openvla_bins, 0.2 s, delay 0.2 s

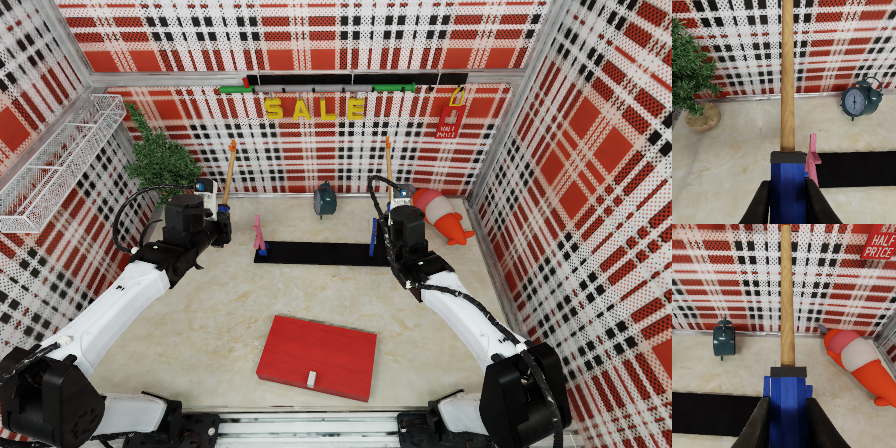R 143 -22 824, -1 -50 87, 100 -3 0, 24. L -287 -18 822, 4 -36 93, 100 6 -3, 24. Camera 882, 0 -65 -76

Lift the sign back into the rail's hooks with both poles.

140 147 130 120 130 133 0 123 150 126 121 128 129 0
